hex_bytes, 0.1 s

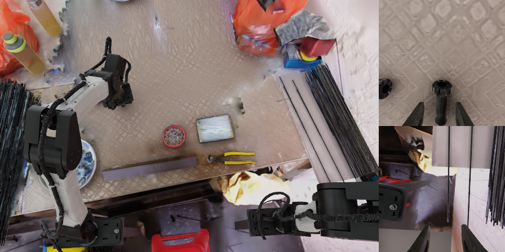R 487 756 57, -9 95 31, 96 1 26, 39. L -256 831 453, -9 96 28, 96 1 28, 38. Camera 851, 0 92 39, 100 0 0

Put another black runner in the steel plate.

8008008008008008009377FA7FE7FF800800800956
